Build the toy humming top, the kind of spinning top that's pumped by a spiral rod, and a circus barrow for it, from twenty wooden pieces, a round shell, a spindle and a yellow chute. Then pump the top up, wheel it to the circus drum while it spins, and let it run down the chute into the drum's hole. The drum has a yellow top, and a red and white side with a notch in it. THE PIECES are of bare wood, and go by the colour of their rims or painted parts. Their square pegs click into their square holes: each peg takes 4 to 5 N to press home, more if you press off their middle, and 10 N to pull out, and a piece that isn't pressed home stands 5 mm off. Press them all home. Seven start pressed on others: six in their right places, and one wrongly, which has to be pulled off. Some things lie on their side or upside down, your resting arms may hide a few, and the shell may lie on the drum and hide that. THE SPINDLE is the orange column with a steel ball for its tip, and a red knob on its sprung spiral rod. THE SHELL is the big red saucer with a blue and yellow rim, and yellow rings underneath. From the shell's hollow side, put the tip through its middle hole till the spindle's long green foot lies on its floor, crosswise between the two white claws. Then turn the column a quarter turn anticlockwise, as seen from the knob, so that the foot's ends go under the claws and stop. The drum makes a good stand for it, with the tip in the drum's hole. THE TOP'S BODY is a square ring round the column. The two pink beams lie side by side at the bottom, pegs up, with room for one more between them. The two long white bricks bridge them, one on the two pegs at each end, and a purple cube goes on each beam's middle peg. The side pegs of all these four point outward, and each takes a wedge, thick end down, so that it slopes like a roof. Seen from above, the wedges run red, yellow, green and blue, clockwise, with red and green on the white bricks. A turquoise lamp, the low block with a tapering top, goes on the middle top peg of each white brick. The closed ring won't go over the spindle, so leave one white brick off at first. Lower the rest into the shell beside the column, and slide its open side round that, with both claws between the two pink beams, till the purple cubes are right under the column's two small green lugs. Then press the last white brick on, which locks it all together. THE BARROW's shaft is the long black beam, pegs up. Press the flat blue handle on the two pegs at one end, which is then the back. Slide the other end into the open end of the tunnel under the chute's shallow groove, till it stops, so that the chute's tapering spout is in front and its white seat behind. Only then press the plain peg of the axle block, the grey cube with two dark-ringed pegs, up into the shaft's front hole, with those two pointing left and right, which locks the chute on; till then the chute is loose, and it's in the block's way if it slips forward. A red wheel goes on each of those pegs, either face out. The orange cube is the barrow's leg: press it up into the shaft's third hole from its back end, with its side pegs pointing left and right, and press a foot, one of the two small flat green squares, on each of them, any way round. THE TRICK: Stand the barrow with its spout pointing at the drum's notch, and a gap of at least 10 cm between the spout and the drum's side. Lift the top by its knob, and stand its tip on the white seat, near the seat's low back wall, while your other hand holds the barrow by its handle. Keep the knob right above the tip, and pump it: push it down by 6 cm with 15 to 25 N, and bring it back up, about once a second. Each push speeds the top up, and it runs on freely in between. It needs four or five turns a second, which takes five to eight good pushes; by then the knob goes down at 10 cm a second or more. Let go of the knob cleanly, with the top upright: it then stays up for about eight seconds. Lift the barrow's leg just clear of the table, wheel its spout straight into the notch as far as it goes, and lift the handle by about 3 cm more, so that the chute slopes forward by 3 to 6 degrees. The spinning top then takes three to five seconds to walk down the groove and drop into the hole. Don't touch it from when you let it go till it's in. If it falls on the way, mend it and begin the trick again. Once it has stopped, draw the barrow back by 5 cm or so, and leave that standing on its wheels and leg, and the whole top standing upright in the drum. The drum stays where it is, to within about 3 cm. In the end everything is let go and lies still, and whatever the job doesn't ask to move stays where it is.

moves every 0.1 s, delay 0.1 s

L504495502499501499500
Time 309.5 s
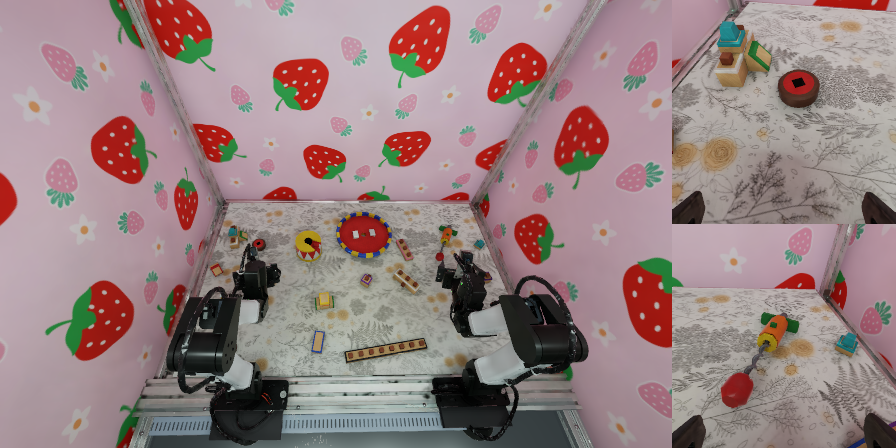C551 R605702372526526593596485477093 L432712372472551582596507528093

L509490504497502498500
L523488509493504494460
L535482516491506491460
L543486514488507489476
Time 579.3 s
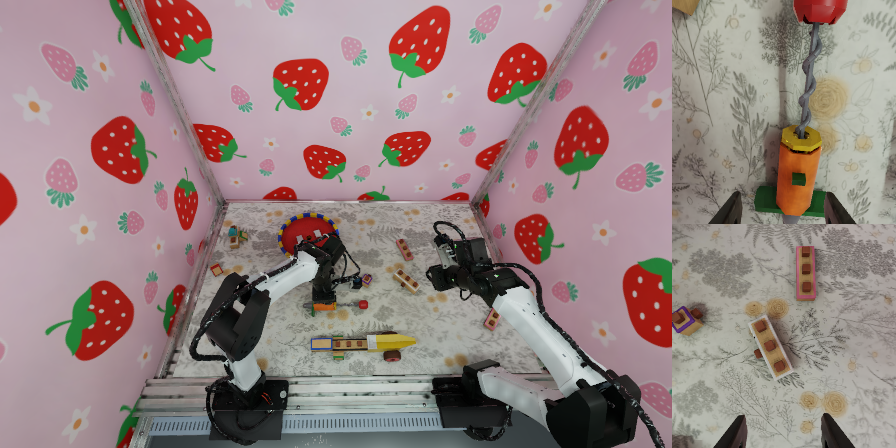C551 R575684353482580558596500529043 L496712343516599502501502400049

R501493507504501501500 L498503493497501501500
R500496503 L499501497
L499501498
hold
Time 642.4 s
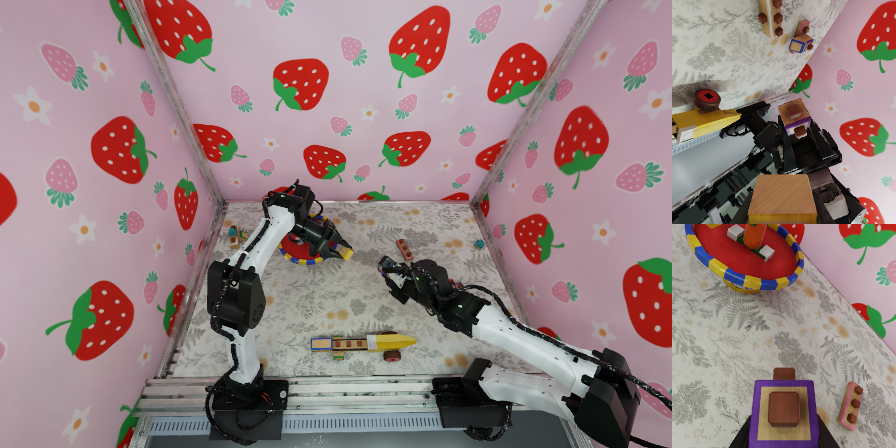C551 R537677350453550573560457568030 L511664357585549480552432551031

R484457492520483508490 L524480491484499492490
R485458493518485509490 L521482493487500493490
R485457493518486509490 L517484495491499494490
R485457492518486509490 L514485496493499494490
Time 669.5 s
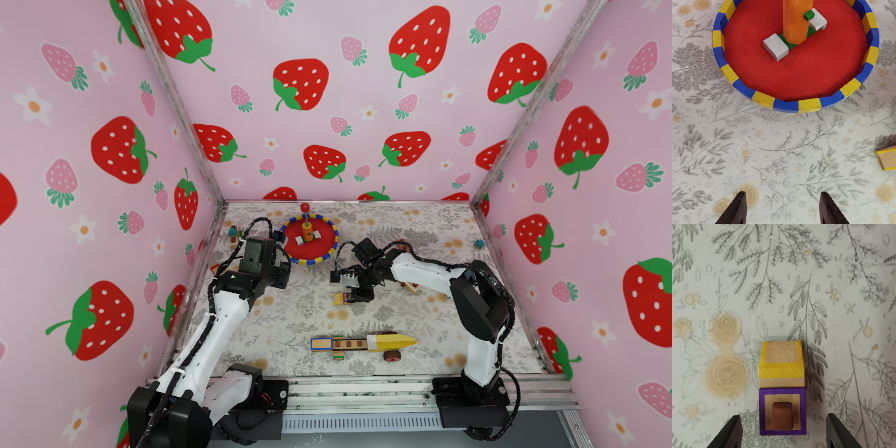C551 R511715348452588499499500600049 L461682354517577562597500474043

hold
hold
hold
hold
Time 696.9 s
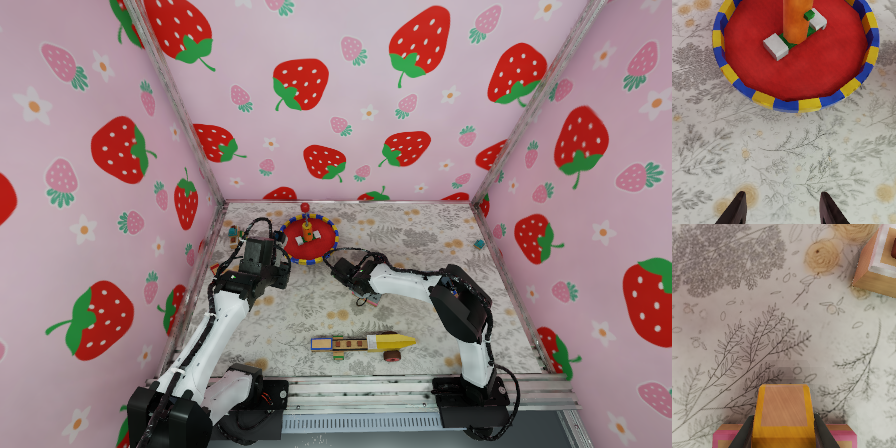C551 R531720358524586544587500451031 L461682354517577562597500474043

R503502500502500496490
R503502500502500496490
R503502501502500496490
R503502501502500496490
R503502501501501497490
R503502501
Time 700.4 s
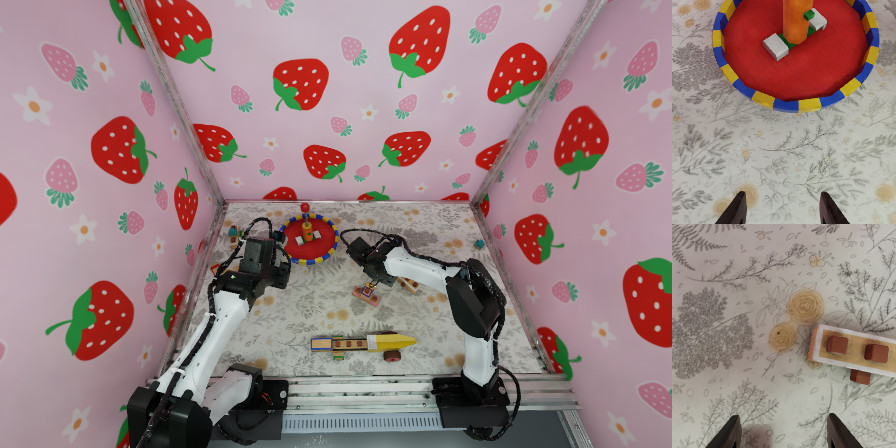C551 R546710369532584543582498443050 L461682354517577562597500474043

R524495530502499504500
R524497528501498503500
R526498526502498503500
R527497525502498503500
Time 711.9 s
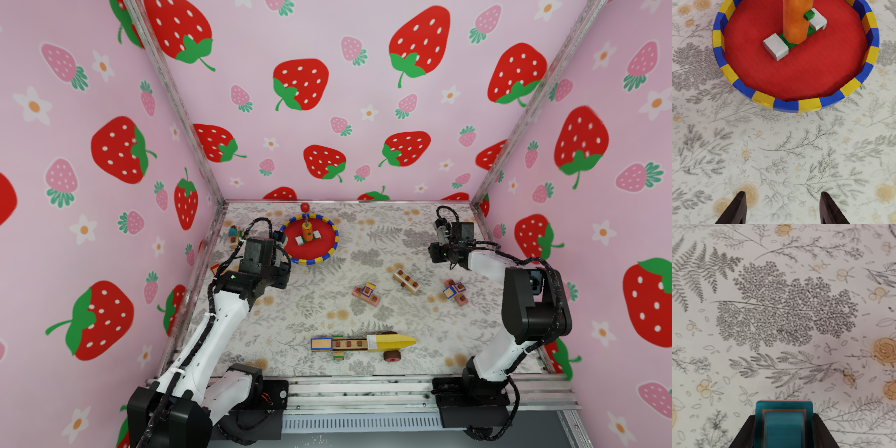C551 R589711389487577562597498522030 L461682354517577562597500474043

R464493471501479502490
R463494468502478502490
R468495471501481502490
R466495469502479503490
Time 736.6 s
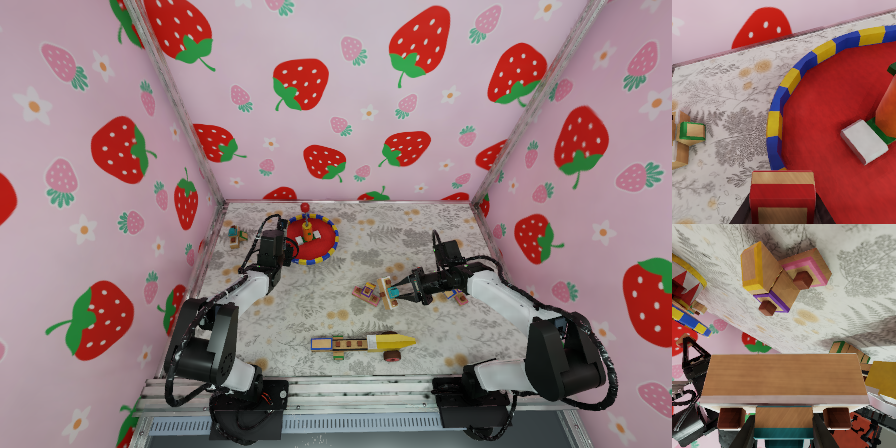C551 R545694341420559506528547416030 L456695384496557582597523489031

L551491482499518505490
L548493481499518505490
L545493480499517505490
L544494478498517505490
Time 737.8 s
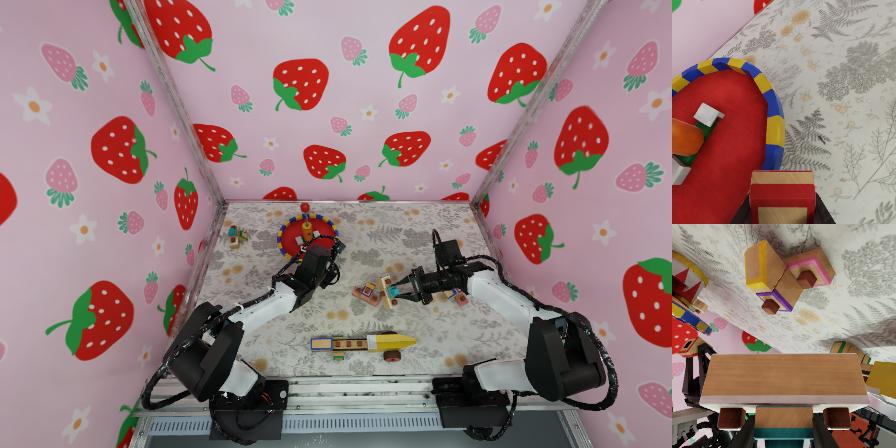C551 R545694342420559507528548417030 L497695366529561574572537441031

L536494466500518504490
L535495465500518505490
L535495465500518505490
L534495464500518505490
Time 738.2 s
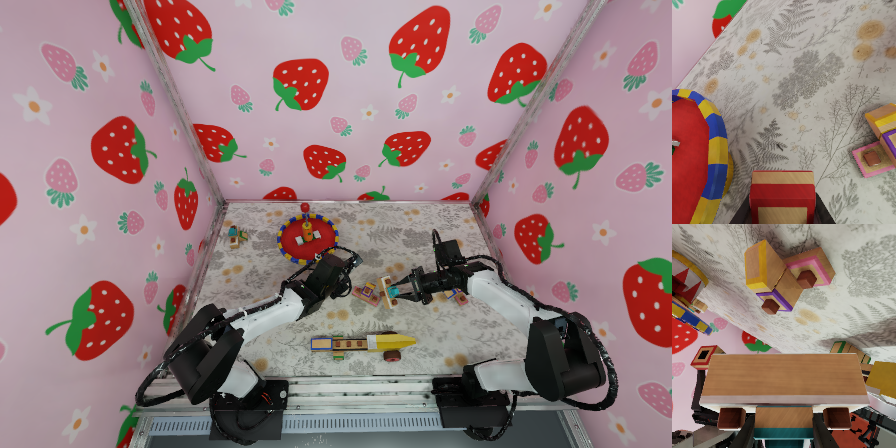C551 R545694342420559507528548417030 L509696357538562568558541430031

L533495463500518504490
L531496463500517504490
L529497465500516504490
L525497470500514504490
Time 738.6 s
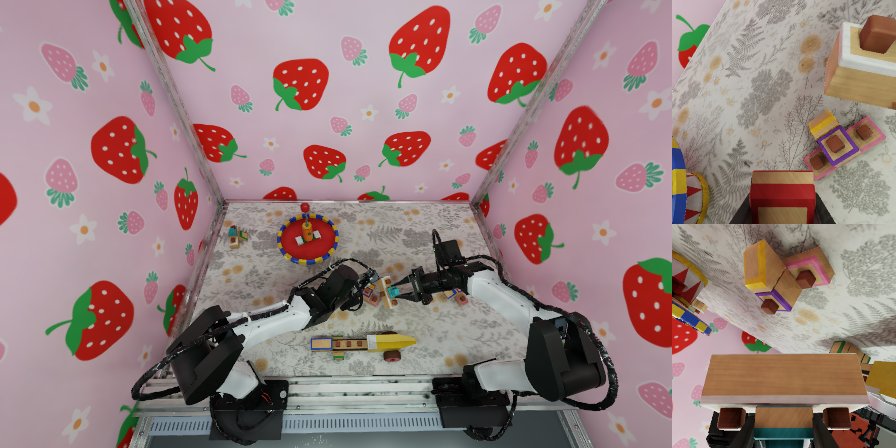C551 R545694342420559506528547417030 L519696347547563562543545422031

L521498474500512503490
L517500478499510503490
L513503480499509504490
L509503485498506503490
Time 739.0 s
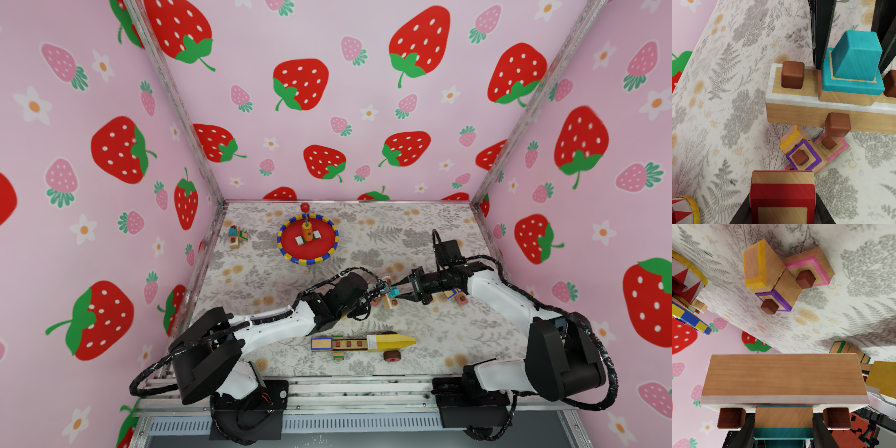C551 R545694342420559506528547417030 L524695342551563558534547419031

L508503487498505503490
L509503489498505502490
L510503489498505502490
L510504489498505502490
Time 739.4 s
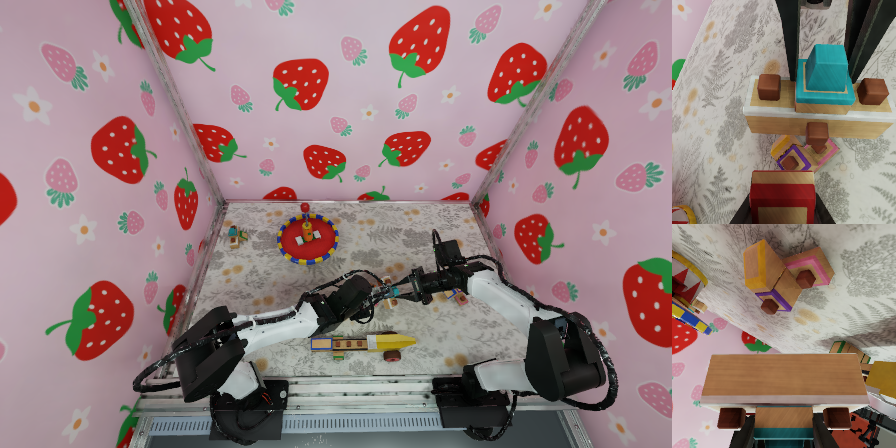C551 R545694342420559506528547417030 L527695340552564557531548418031

L511503489498505502490
L511502489498505501490
L508500490498504501490
L505500491498503500490
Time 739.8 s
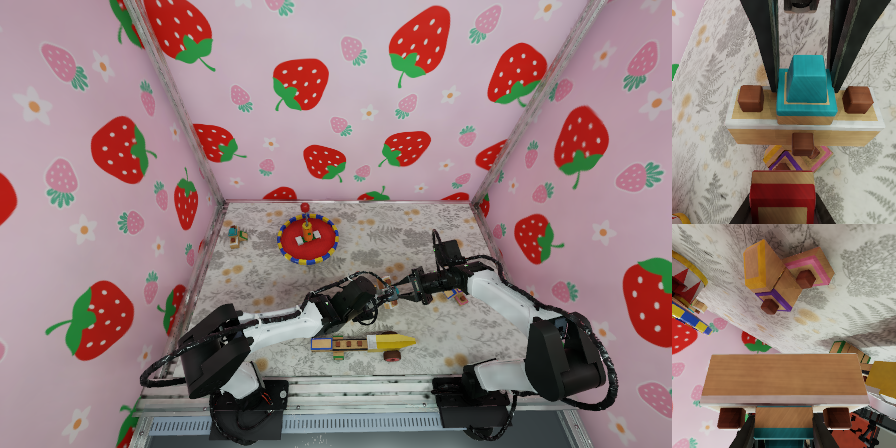C551 R545694342420559506528547417030 L529696339553565555528548417031

L504499492
L503500492
L503500492
L503500492498502500490
L503500493
L501500495
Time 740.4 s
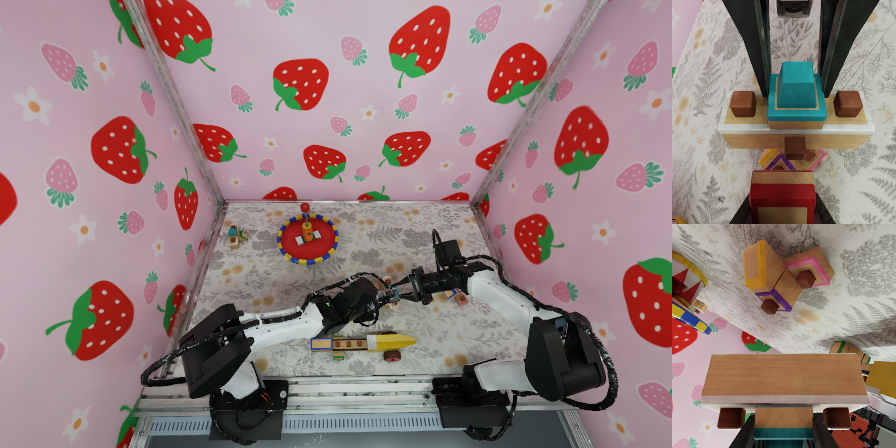C551 R545694342420559506528547417030 L530696338554565554527548416031

L500499497
hold
hold
L500498500
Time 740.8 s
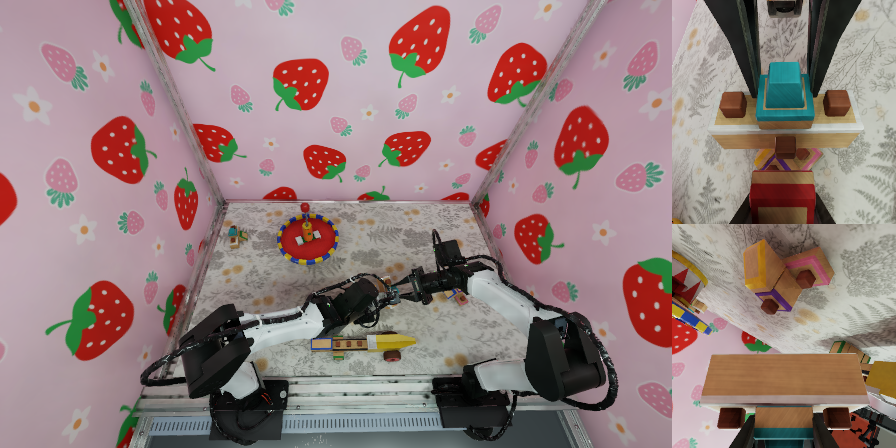C551 R545694342420559506528547417030 L530697337553566553525547416031

L500498500
L500498500
L500498500
L500498500
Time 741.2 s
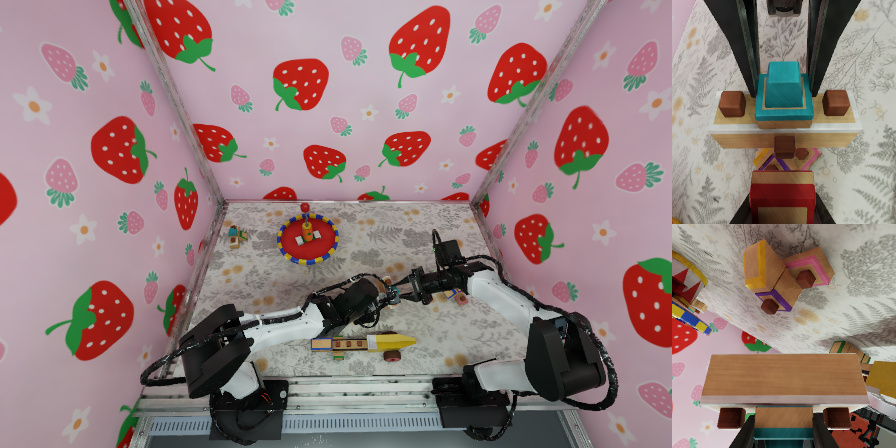C551 R545694342420559506528547417030 L530697337553566553526547415031

L500498501
L500498501
L500499501501501499490
L500499501501501498490
L501500501502502497490
L501502502502502496490
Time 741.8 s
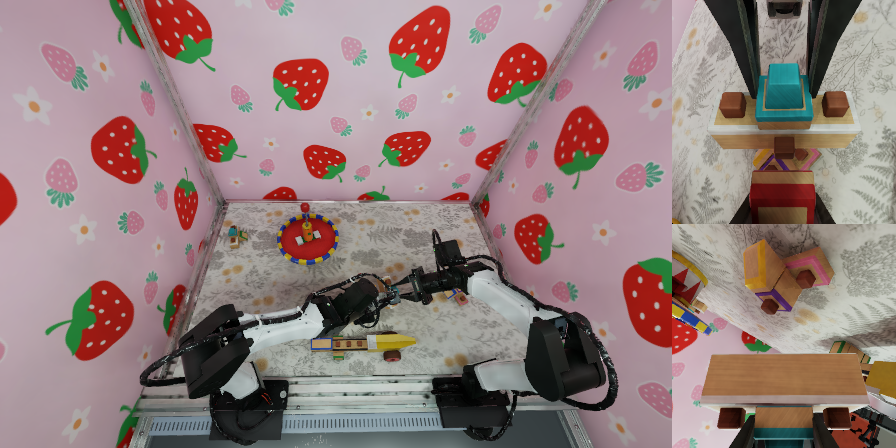C551 R545694342420559506528547417030 L530696337554565553526547415031

L500505501502502497490
L499508500501502498490
L498507501501502498490
L498507502501502498490
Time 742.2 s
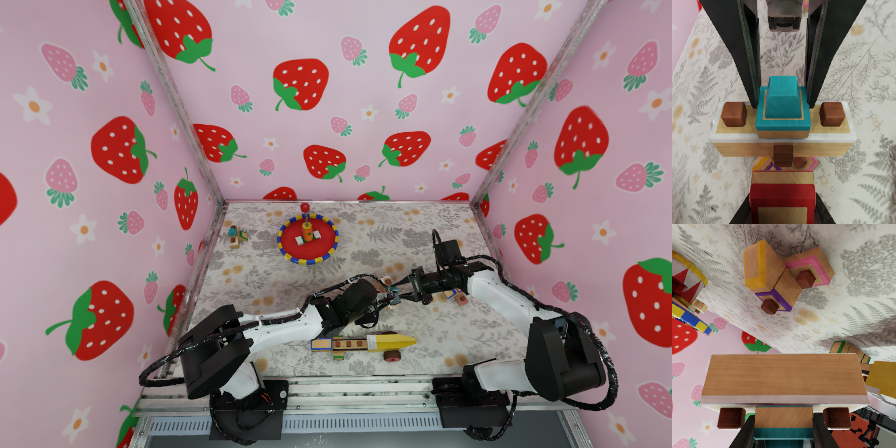C551 R545694342420559506528547417030 L532696337558563552527546415031

L498508503502502498490
L497508503502501498490
L500508504
L502508505
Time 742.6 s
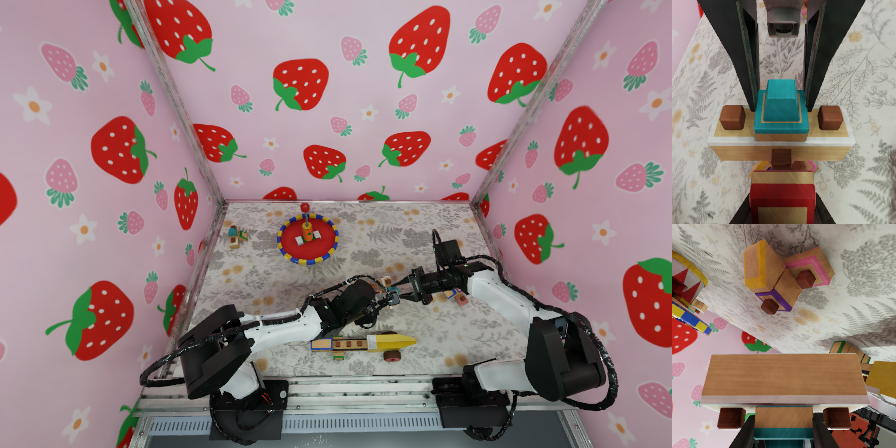C551 R545694342420559506528547417030 L532696337560560552527546415031

L504509506
L505511507
L505512507
L505509506
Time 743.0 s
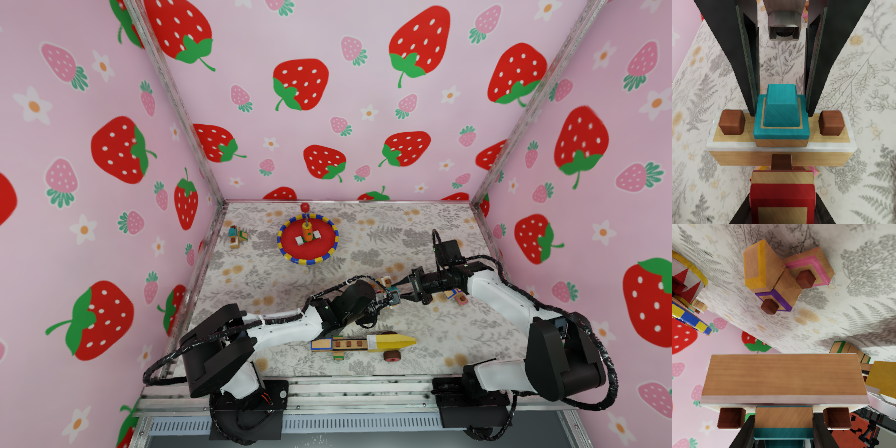C551 R545694342420559506528547417030 L533698337560561552527546415031

L504504506
L504502506
L503503506
L503503506
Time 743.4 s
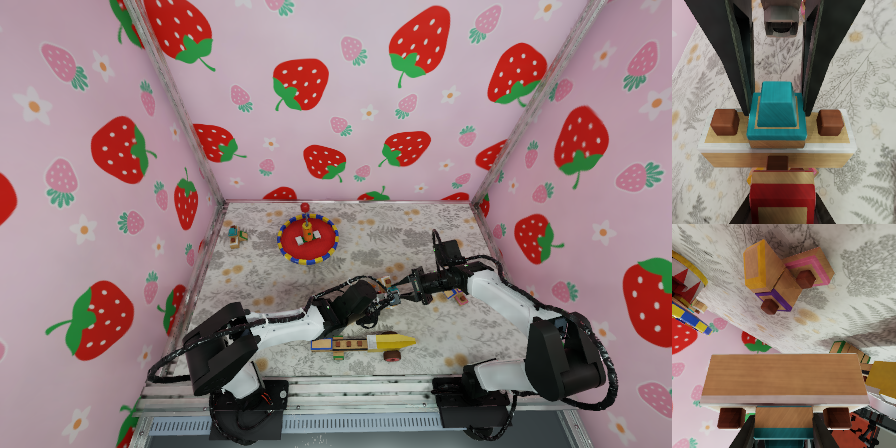C551 R545694342420559507528547417030 L533698338560560552527546415031

L502503505
L502501504
R498498499 L501500503
R498498499 L500500502
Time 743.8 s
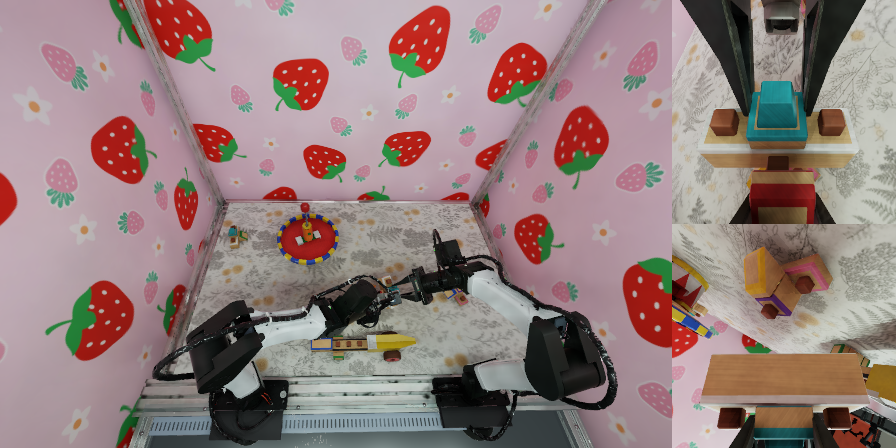C551 R545695342421560507528547416030 L534699338560561552526546415031

R498498498
R498498498
R498498498
R498498498
R498498498 L501500503
R498498498 L502500505
R498498498 L502500505
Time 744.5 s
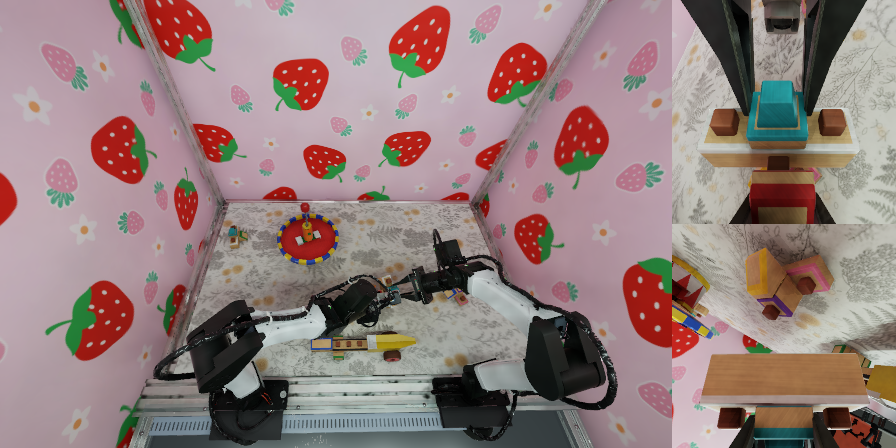C551 R545695342421560508528547416030 L534699339560561552526547416031

R498498497 L502499504
R498498496 L502498502
R498498496 L502498502
R498498496 L502498502
R498498496 L502498502
R498498496 L501498502
R497498496 L501498501
R497498496 L501498501
R497498496 L501498501
R497498496 L501498501
R498498496 L501498501
R498498496 L501498501
R498498496 L502498503
R498498496 L503498505
R498498496 L503498505
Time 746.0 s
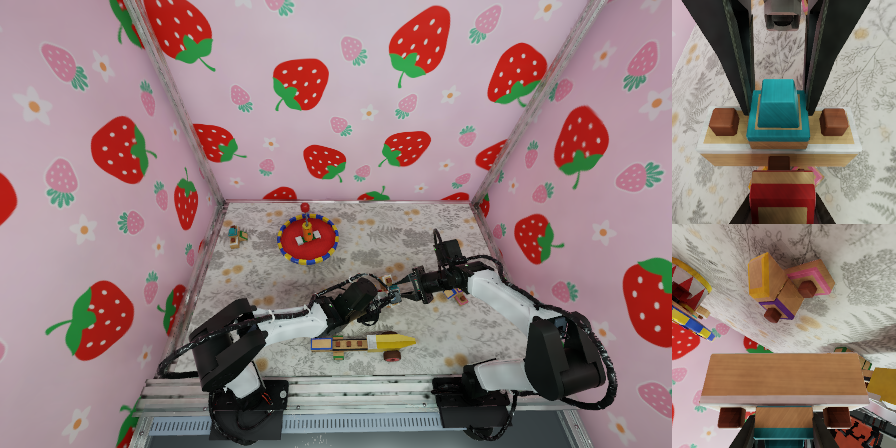C551 R546695343421561509527548416030 L534699340560561552526546415031

R497498496 L503497504
R496498495 L502497503
R499500498 L501497501
L500497501
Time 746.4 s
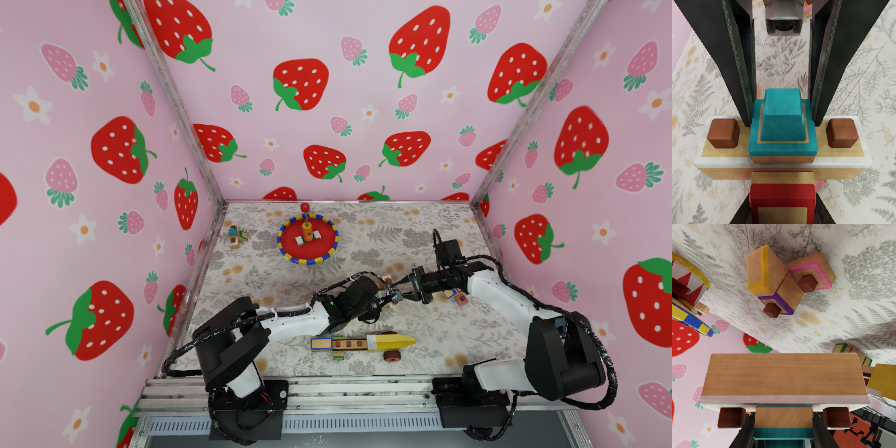C551 R545694342420559507528548416030 L535699341560561551526546415031

L499497501
L499498501
L500498501
L499498501
L499498501
L500498501
L500498500
L500498501
R497498496499499501490 L504497501502502494490
R495495494498498503490 L508495502503505490490
R492493491498496505490 L510493502505508485490
R490491489497495507490 L513490502507510482490
R485485484496492510490 L516486502507509482490
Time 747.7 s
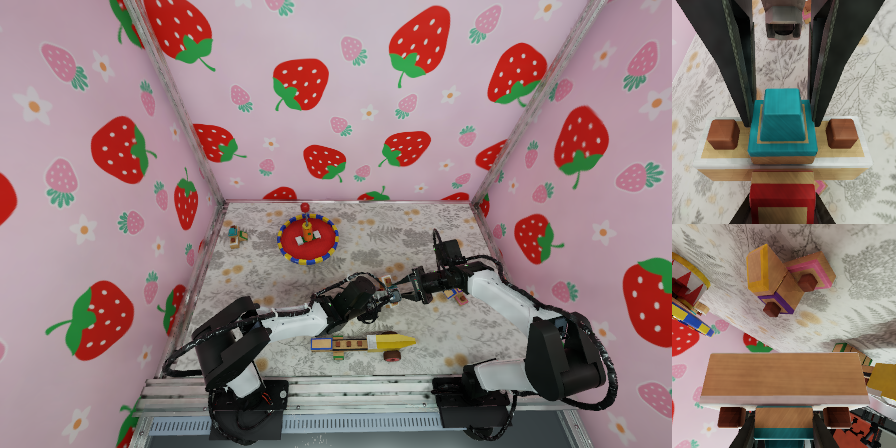C551 R545694342420560507528548416030 L535700341565556551525547415031

R481480479495490514490 L520481501506508484490
R477474474494487518490 L522476501506507485490
R473469469493485521490 L525472501507507485490
R473470470493485521490 L523472500506507485490
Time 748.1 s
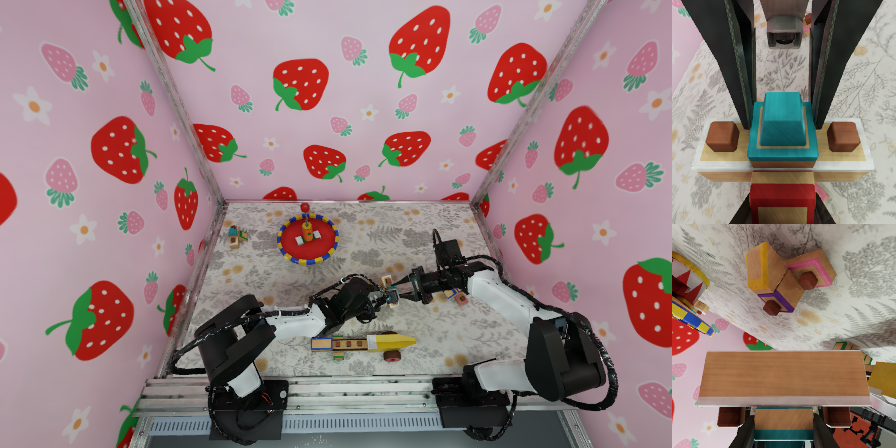C551 R545694342420559507527548416030 L536700342568553550526547416031

R474470470493485520490 L523472500506507486490
R474470470493485520490 L523472500506507486490
R474470469493485520490 L523472500506507486490
R478476475494488517490 L519476500505506487490
R482482480496491513490 L516480500505506489490
R486486484496493510490 L513483499504505490490
R489489488497494508490 L511486499504504491490
R491492490498495506490 L509488499503504492490
R491492490498495506490 L509488499503504492490
R493494492498496504490 L507489499503504493490
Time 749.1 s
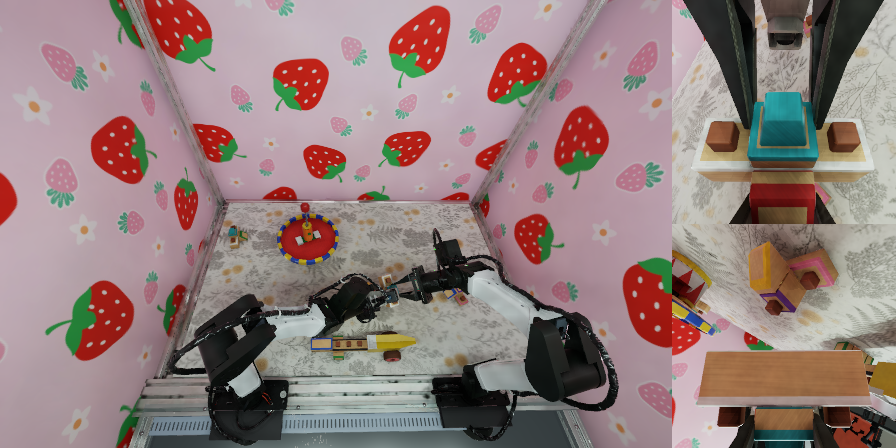C551 R545694342420559508527548417030 L536700342569552550526547416031

R495496494498497503490 L505491498502503494490
R496498495499498502490 L504492498502503494490
R498499497499499501490 L502493498502503495490
R500501499499500500490 L501494498502502495490
R501502500499500499490 L500495497501502496490
R501502500 L500495497501502496490
R501502500 L500495497501503496490
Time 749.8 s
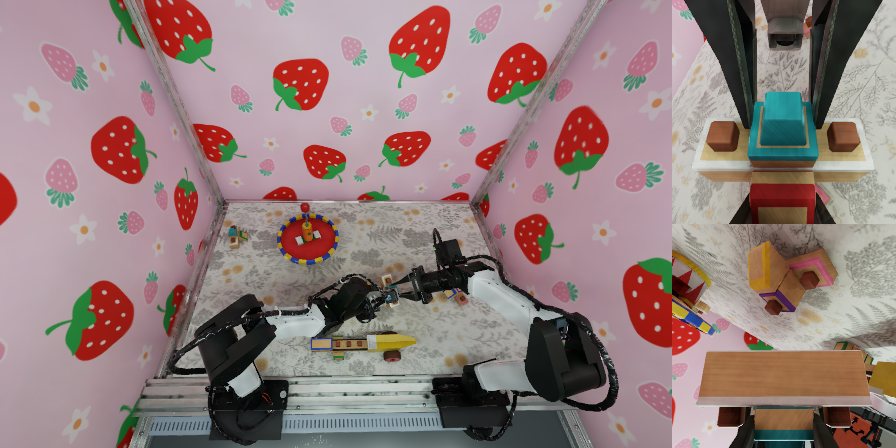C551 R545694342420559508527548416030 L536700342569552550526547416031

R501502500 L500495497501503496490
R501502500 L500495497501503496490
R501502500 L500495497501502496490
R501502500 L500495497501502496490
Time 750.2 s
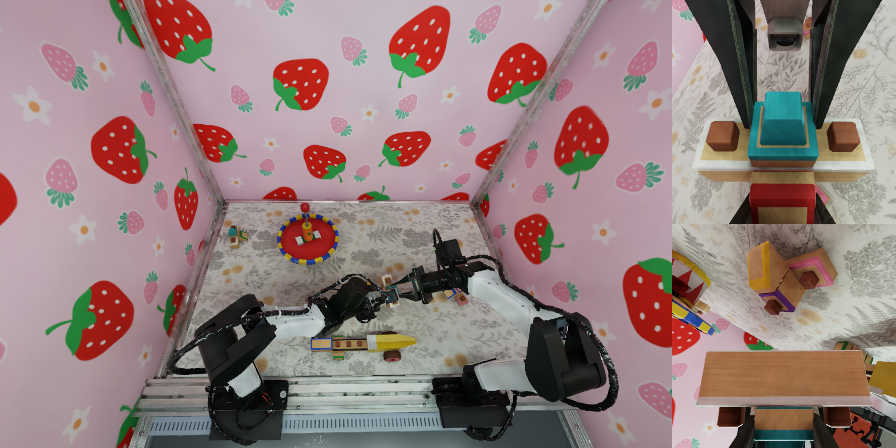C551 R545693342420559507527548416030 L536700342570551550526547415031

R501502500 L500495497501502497490
R500502501 L500495498
R501502501 L500495499
R501502502 L500496500
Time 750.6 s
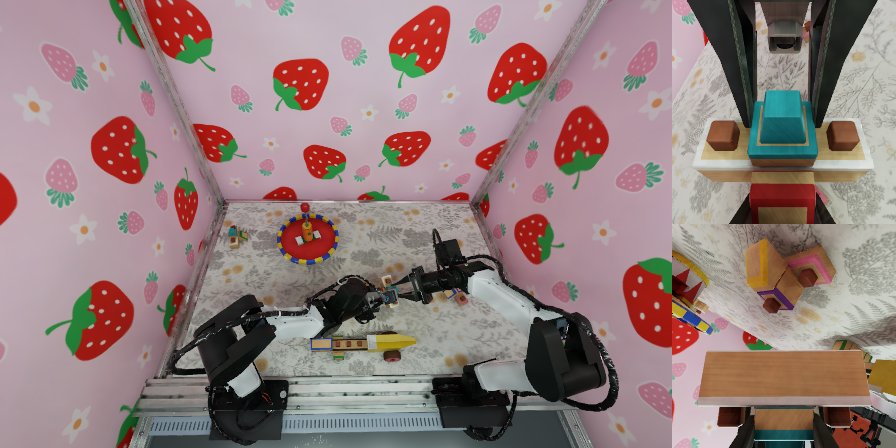C551 R545693342420559507528547416030 L535700341571550550526547416031

R502503502 L501496500
R502503502 L501496500
R502504501 L501497500
R502504501 L501497500
R502504501 L501497500
R502504501 L501497500
R502504501 L501497500
R502504501 L501497500
R502503501 L501497500
R502503501 L501497500
R499501498500500500490 L505494501502503494490
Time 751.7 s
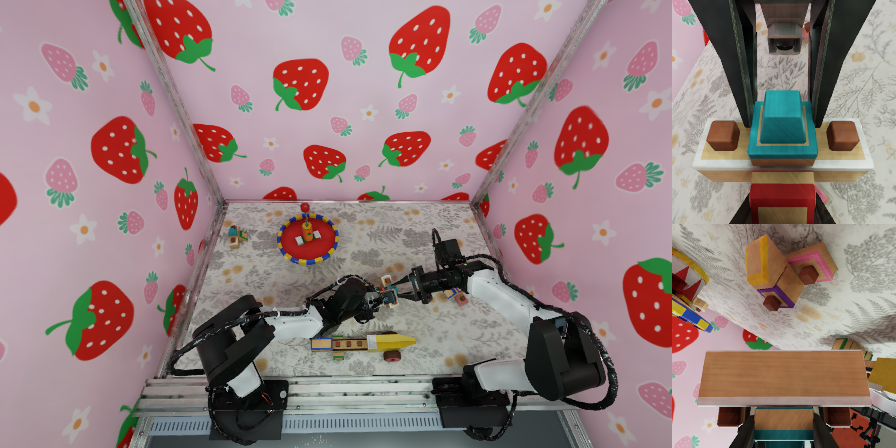C551 R544693342419558506528547416030 L535700341571550550526546415031

R496498495499498502490 L509492502504506489490
R493496491498497504490 L511489501506508485490
R491494489498496505490 L514486501507510482490
R487490484497493508490 L519479501507509483490
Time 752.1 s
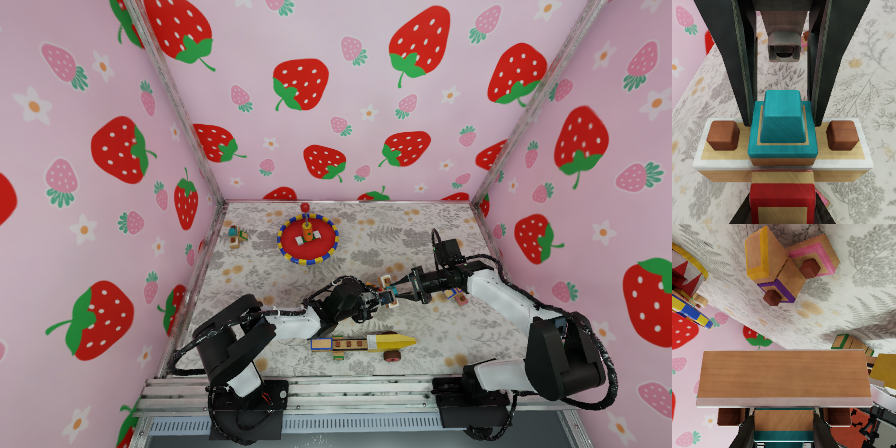C551 R544692341418557505528547416030 L535700341576544547526547415031

R483485478496490512490 L523473500507509484490
R478480472494487516490 L526466499508508484490
R474474467493485519490 L530460498509509483490
R474474467493485519490 L529460498509509482490
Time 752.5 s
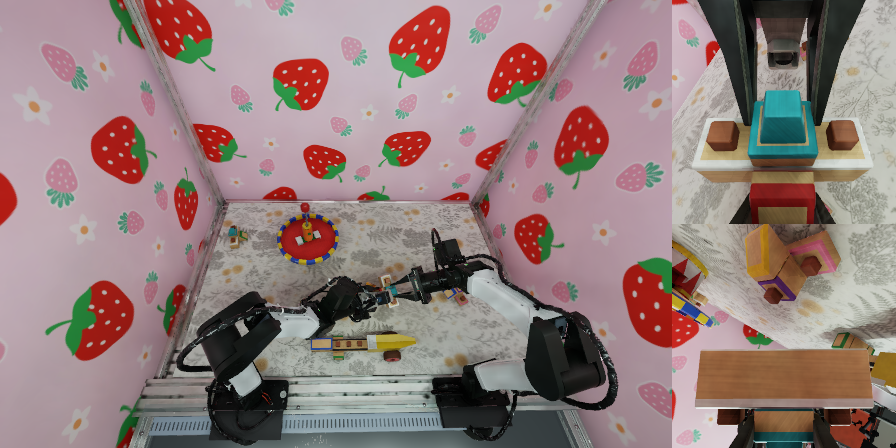C551 R544692341418556505527547416030 L535700342579541546525546415031

R475475468493485519490 L528461498510510481490
R475475468493485518490 L527461499510509480490
R475476468493485518490 L527461498511508479490
R475476468493486518490 L527461498509507483490
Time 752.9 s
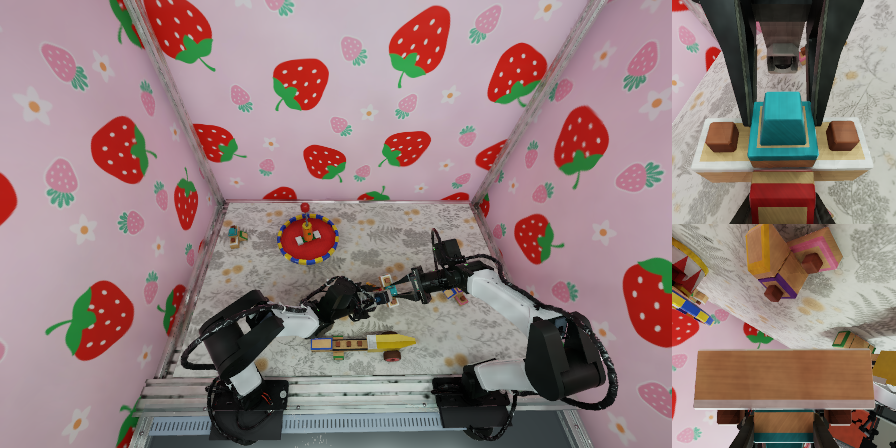C551 R543692341417556505527548417030 L535700342581538544525547415031

R476476468493486518490 L527460498508507486490
R476476468493486518490 L527460498507504488490
R476476468493486518490 L527460498506502489490
R476476468493486518490 L527460498505502491490
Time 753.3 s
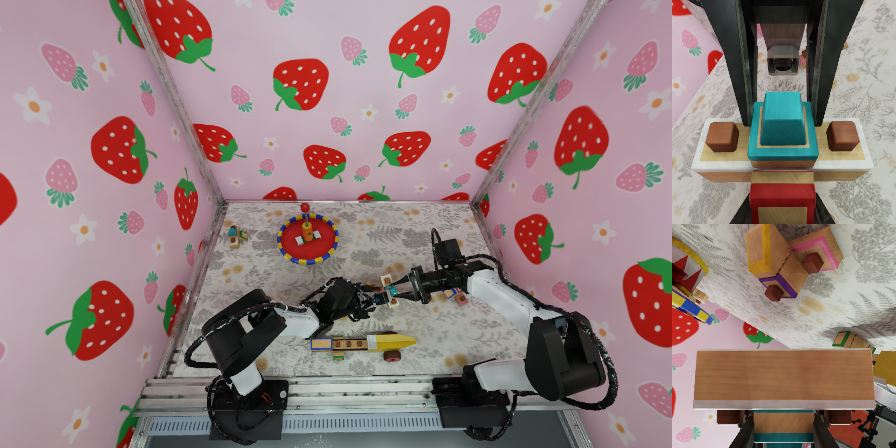C551 R543692341417556505528548417030 L536700342581537545525547415031

R476476468493486518490 L528460499504503493490
R476477468493486517490 L528461499505504490490
R477477469493486517490 L528462499507504487490
R481484475494489512490 L524469500506504488490
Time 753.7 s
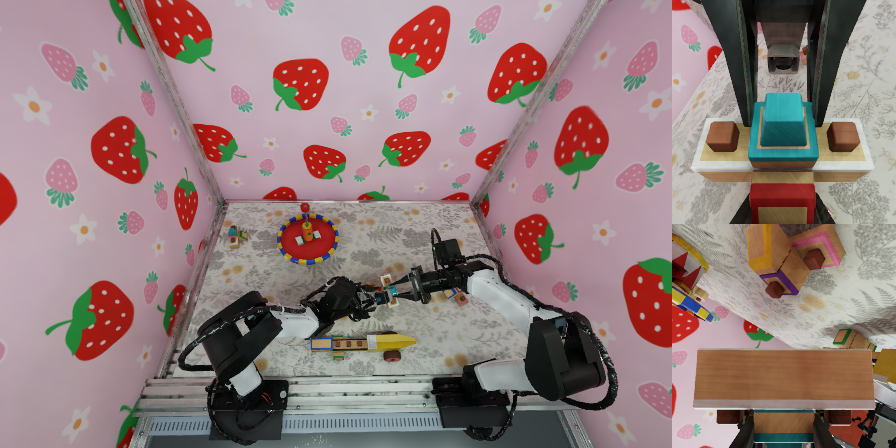C551 R543691341416555504527548417030 L535700342580539545525547415031

R486489481496492508490 L520475501505504490490
R490494486497495505490 L516480501504503491490
R493497490498497503490 L514484501503502493490
R496500493498498501490 L512487501503502494490
R496500493 L512487500503502494490
R498502495499499499490 L511489500502502495490
R500503497499500498490 L509491499502501495490
R501505499500501497490 L507493499501501496490
R503506501500502496490 L506495499501501497490
R505508503501503495490 L504497499
R507510504501504493490 L502499499500500498490
R507510504501504493490 L502499499
R507510504500504493490 L502499499
R507510504500504493490 L502499499
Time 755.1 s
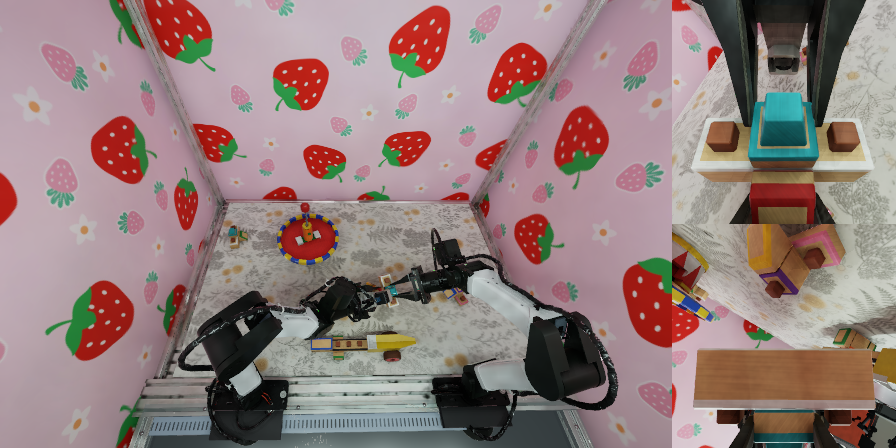C551 R543691341416555504527548417030 L535700342580539545525547415031

R507510504500504493490 L502499499
R507510504501504493490 L502499499
R507510504501504493490 L502499500
R507510504501504493490 L502500500
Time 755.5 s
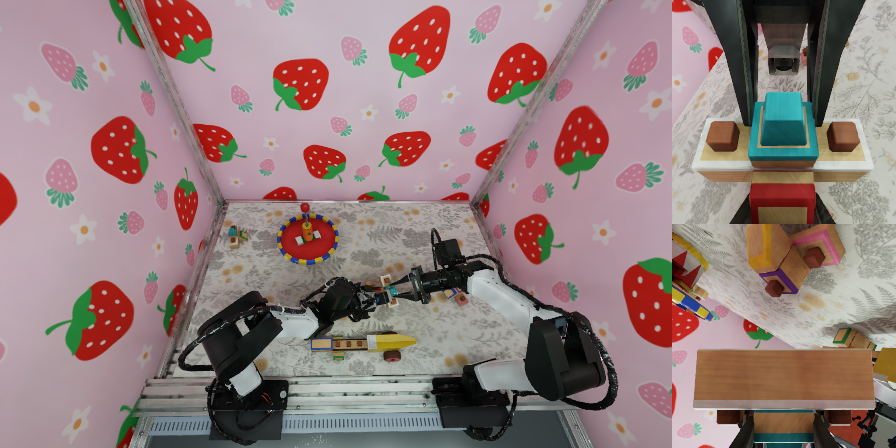C551 R543691341416554504527548417030 L535700342580539545525547415031

R507510504500504493490 L502499500
R507510504500504493490 L502499500
R507509504500504494490 L502499500
R507509503500503494490 L502499500
R506508503501503495490 L502499500
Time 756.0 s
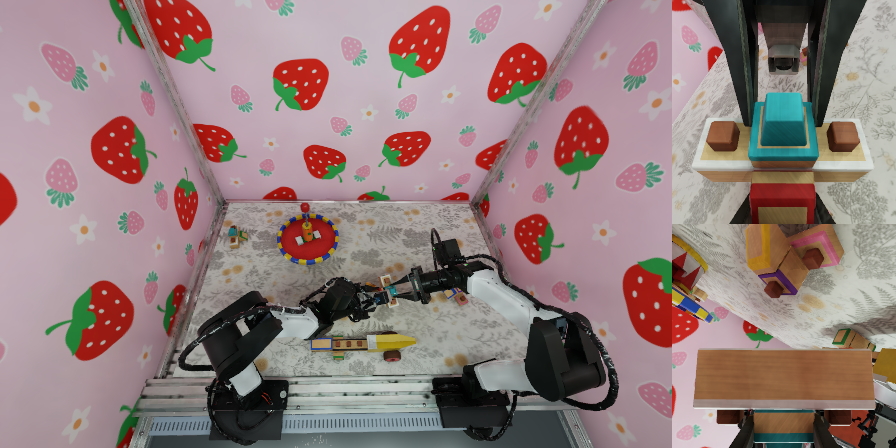C551 R543692341417555504528548417030 L535700341580539545526546415031

R506507504501503495490 L502498501
R506506504501503496490 L502497501
R505505505501502497490 L501496502
R504505504501502497490 L501495502
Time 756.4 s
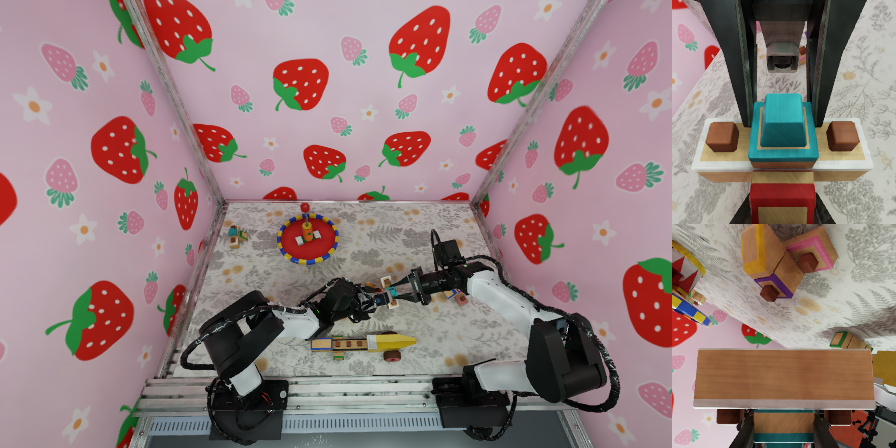C551 R543692340418557504528547416030 L535701341581539544525545414031

R504505504501502497490 L501495502
R504504504501502497490 L501495502
R504504504501502497490 L501495502
R504504504501502497490 L501495502
R504504504501502497490 L501495502
R504505504501502497490 L501495502
R504504504501502497490 L501495501
R504504504501502497490 L501495501
R504504504501502497490 L501495501
R504504504501502497514 L501495501
R504505504501502497514 L501495501
R504504504501502497512 L501496501
R501501502 L501495501
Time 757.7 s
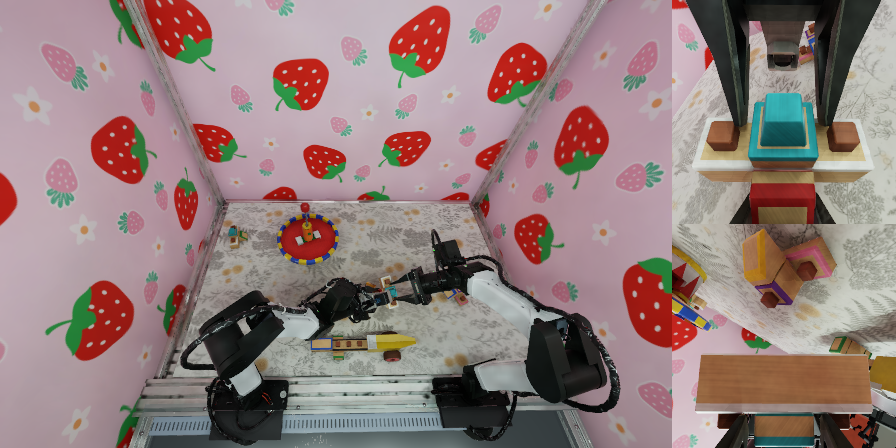C551 R544693341419558506528547417042 L535701341580539545525545415031

R501501502 L501496501
R501501502 L501496502
R501501501 L501495501
R501501501 L501495501
R509495501 L501495502
R517490500 L501496501
R522485500 L501496501
R519479499 L501497501
R503471499503495508500 L498507500498499503490
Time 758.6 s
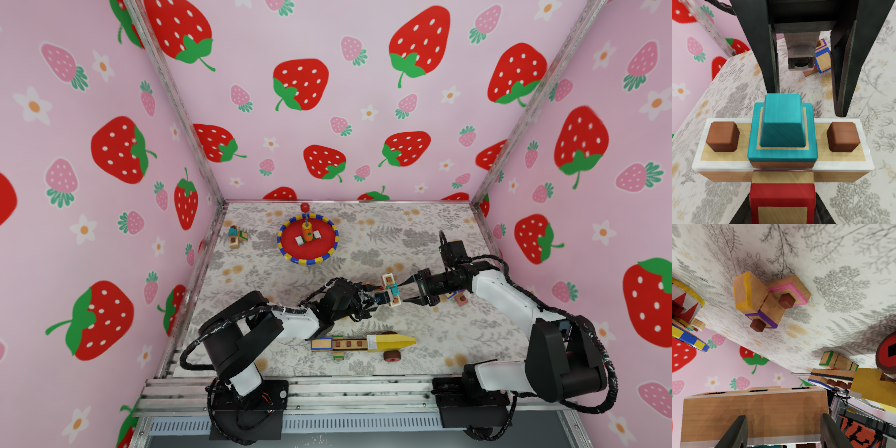C551 R553697340427568507528539412042 L538693342584529546529548417031

R492466504506494511500 L494526496494499508490
R487467506507495513500 L492534495493500510490
R486469508507496514500 L492533494493500510490
R485469509508496514500 L492533494493500510490
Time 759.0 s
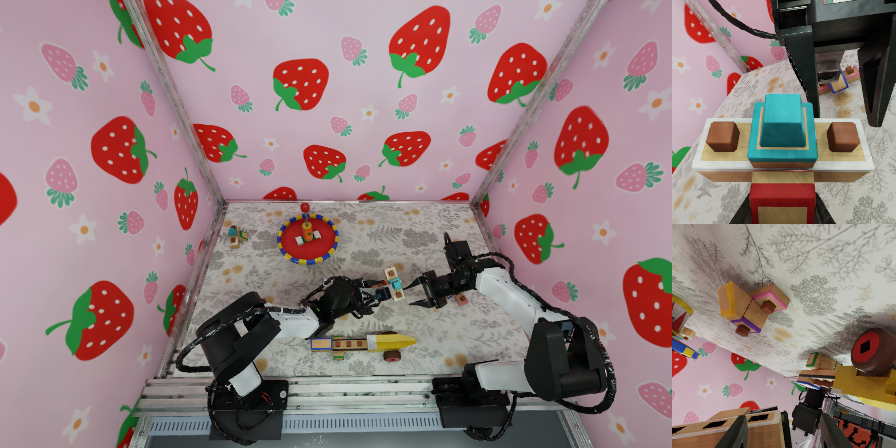C551 R555697338428569504531537412042 L538691343584527547530549418031

R485469510508497514500 L493532494493500510490
R485470509507497514500 L494527495494500508490
R486474506505497513500 L495518496496500506490
R488479502503497512500 L498508497498500503490
